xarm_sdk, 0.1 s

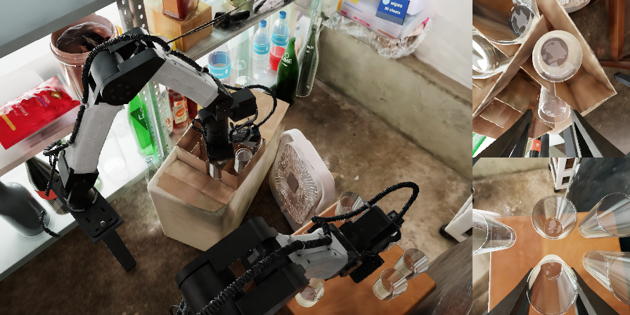R 360 -303 166, 53 -10 -84, -20 -98 0, 51. L 346 137 76, -1 0 -100, -50 -87 0, 57. Camera -32 -327 960, 39 40 -83, 72 -69 0
right.set_servo_cartesian([359.8, -302.9, 165.9, -179.9, -32.4, -11.4])
right.set_gripper_position(460)
left.set_servo_cartesian([346.0, 136.7, 76.3, 179.8, 0.8, -29.9])
left.set_gripper_position(520)

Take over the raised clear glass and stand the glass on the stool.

right.set_servo_cartesian([359.9, -303.0, 162.9, -179.6, -31.9, -11.4])
right.set_gripper_position(76)
left.set_servo_cartesian([347.5, 134.5, 69.6, 179.7, 0.5, -29.7])
left.set_gripper_position(524)
